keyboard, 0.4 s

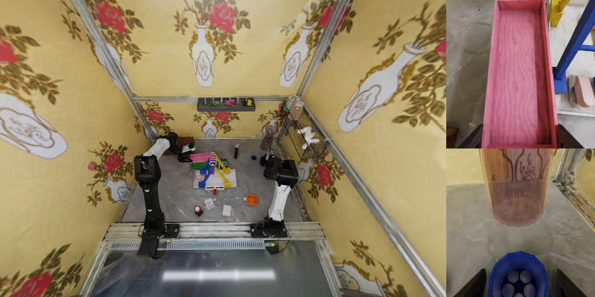R 349 867 640, 17 41 89, 98 0 -19, 71. L -238 772 578, 66 75 5, 11 -3 -99, 69. Camera 893, 0 76 65, 100 1 0

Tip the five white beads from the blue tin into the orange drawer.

R> x1 L> a37 r24 s11 q2 x41
